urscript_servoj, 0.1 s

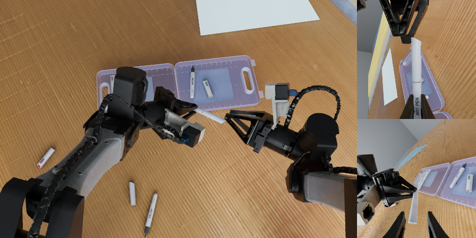R joints -7 97 25 61 -59 35, 355 -127 128, 60 79 -10, 52 -49 -70, 31. L joints -20 107 63 2 44 94, 391 -40 110, 26 -84 -49, -57 27 -77, 11. Camera 76 22 798, 39 -4 -92, -10 -99 0
servoj([-0.1176, 1.6850, 0.4277, 1.0622, -1.0324, 0.6136]) # right
rq_move(169) # right
servoj([-0.3548, 1.8696, 1.1068, 0.0264, 0.7632, 1.6438]) # left
rq_move(224) # left

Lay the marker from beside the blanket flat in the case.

servoj([-0.0914, 1.5892, 0.5034, 0.5769, -0.8689, 0.4619]) # right
rq_move(167) # right
servoj([-0.3356, 1.8593, 1.1480, -0.0365, 0.6498, 1.4388]) # left
rq_move(255) # left
